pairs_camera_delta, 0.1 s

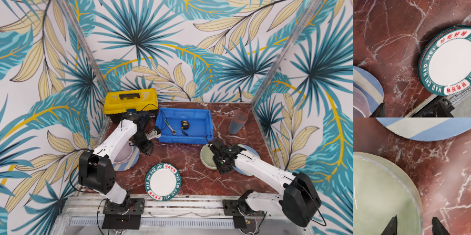R 243 273 828, 8 46 88, 39 80 -45, 42. L -161 182 795, 14 72 68, 71 41 -58, 56. Camera 886, 1 -62 -79

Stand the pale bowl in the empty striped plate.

R: position x=+2 y=+10 z=+5 rotation rx=-1.5 ry=-0.3 rz=-0.3 grip=+1 | L: position x=+0 y=+0 z=+0 rotation rx=+0.0 ry=+0.0 rz=-0.1 grip=+1
